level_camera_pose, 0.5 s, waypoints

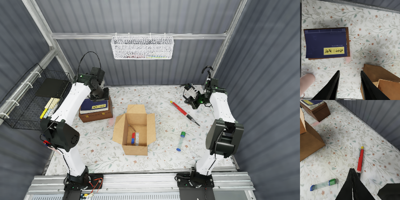R 233 673 540, -56 71 42, 60 0 80, 0. L -283 647 540, -1 94 35, 99 -4 13, 45. Camera 877, 0 77 64, 100 0 0
R558668385444571542560500580000 L429662385499594535599496513045

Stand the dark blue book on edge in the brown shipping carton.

L411672408494588547599498516051
